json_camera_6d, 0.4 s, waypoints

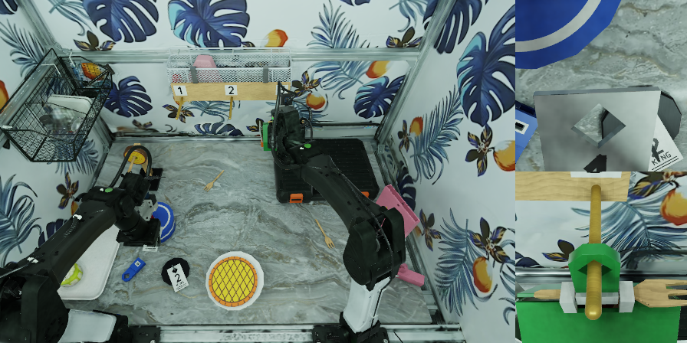R 80 -131 874, 2 -43 90, 100 -1 -2, 47. L -307 203 833, 9 59 80, 100 -3 -9, 42. Camera 898, 0 -63 -78
{"right": {"position": [0.080, -0.131, 0.874], "rotation": [-0.019, -0.903, -0.428, 1.000, -0.010, -0.023], "gripper": 0.047}, "left": {"position": [-0.307, 0.203, 0.833], "rotation": [0.033, -0.810, 0.586, 0.995, -0.026, -0.092], "gripper": 0.042}}

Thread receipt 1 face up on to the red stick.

{"right": {"position": [0.080, -0.131, 0.874], "rotation": [-0.019, -0.904, -0.428, 1.000, -0.009, -0.024], "gripper": 0.048}, "left": {"position": [-0.337, 0.183, 0.841], "rotation": [0.043, -0.770, 0.637, 0.996, -0.020, -0.091], "gripper": 0.037}}
